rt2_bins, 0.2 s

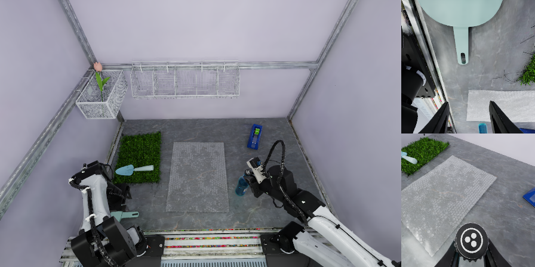R 226 -155 183, 67 47 -58, 57 -82 0, 30. L 138 355 129, -1 -22 -98, 100 1 -1, 49. Camera -120 53 894, 64 -1 -77, -2 -100 0

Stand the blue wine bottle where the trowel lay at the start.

0 129 128 148 128 127 127 255 128 128 128 129 129 127 120
